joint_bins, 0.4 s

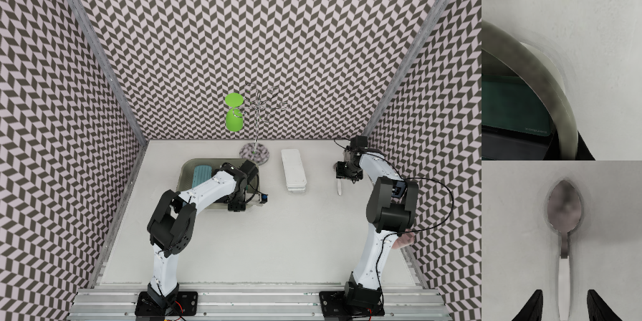R joints -11 123 98 -47 0 0, 480 -396 58, 31 -7 -95, -19 -98 1, 43. L joints -37 114 89 -59 -4 54, 329 72 66, 13 -3 -99, -99 1 -13, 9. Camera -117 57 897, 63 0 -77, 0 -100 0

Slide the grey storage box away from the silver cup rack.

128 128 128 128 128 128 116 105 141 147 120 124 104 0
